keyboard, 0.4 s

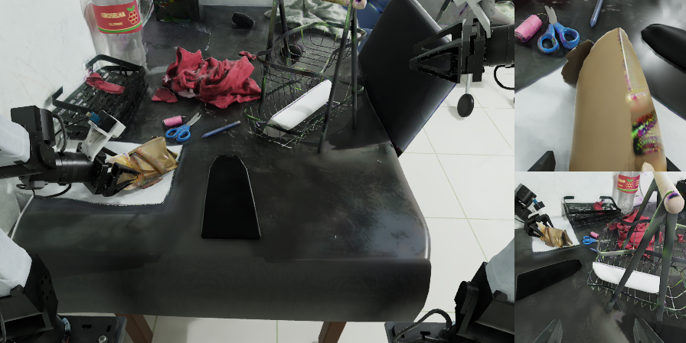R 275 271 553, -87 33 37, 39 0 92, 55. L -272 516 529, 60 56 57, 70 -4 -71, 71. Camera 560, 0 70 71, 100 -1 0

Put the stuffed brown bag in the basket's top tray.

L> a2 x17
